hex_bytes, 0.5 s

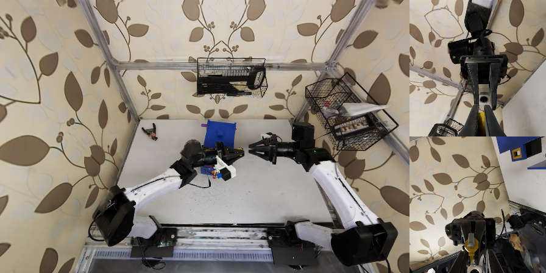R 183 552 384, -97 19 16, 12 91 -39, 20. L 132 539 354, 99 -9 10, 12 93 -35, 7. Camera 889, -1 78 63, 100 1 0

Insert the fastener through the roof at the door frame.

7FE8017FC7FA8017FCC62800800800800800800FFF
